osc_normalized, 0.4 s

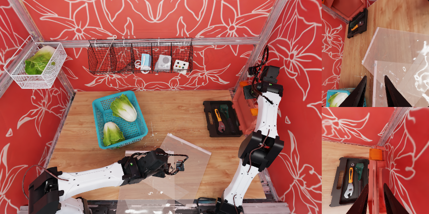R 509 -505 253, 65 -18 -74, 0 -97 24, 33. L 198 -72 146, 48 -53 -69, -83 -3 -56, 39. Camera -92 -48 913, 61 0 -79, -1 -100 -1

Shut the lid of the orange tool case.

[0.003, -0.053, -0.144, 0.000, -0.007, 0.000, 0.31, 0.000, 0.000, 0.000, 0.000, 0.000, 0.000, 0.16]
